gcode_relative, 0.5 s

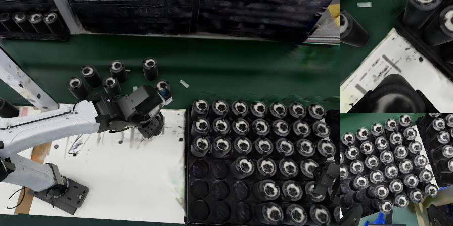R 272 -371 306, 49 0 -87, 1 -100 0, 95. L 311 103 121, 41 -22 -88, -45 -89 1, 61. Camera 70 -52 801, 38 16 -91, 38 -92 0

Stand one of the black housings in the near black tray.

T2 G91 G1 X-45.0 Y-57.7 Z2.8 A0.6 B0.5 C-0.2 S19.4
